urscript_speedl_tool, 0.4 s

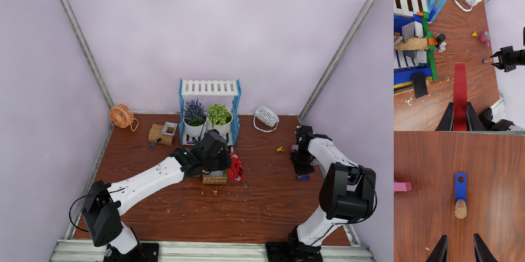R 458 803 427, 23 97 3, 6 2 -100, 33. L 115 656 390, 62 67 40, 78 -60 -20, 15. Camera 882, 0 77 63, 100 0 0

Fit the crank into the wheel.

speedl(in_tool([0.000, 0.000, 0.001, -0.01, 0.00, 0.00]), a=5) # right
rq_move(163) # right
speedl(in_tool([0.000, 0.000, 0.000, 0.00, 0.00, 0.00]), a=5) # left
rq_move(255) # left
